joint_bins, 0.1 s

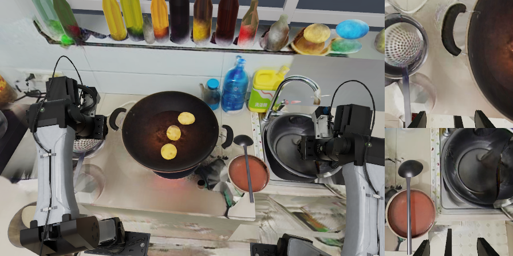R joints -8 70 85 -75 -6 -8, 269 -302 295, 51 2 -86, 3 -100 -1, 49. L joints 17 76 93 -81 6 12, 271 342 301, 44 2 -90, 6 -100 1, 50. Camera -107 22 905, 57 4 -82, 8 -100 1

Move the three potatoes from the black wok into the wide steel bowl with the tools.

135 121 116 136 132 134 124 133 126 122 131 128 130 132
